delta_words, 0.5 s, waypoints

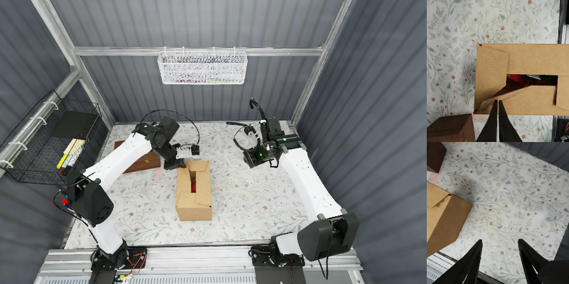R 158 643 450, -24 87 43, 88 0 48, 59. L -121 688 437, 41 91 4, 7 2 -100, 0. Camera 877, 0 77 64, 100 0 0

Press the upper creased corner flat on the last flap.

R right 0 tipaway 0 open 1 L left 2 down 51 near 4 tipnear 5 ccw 1 tipleft 6
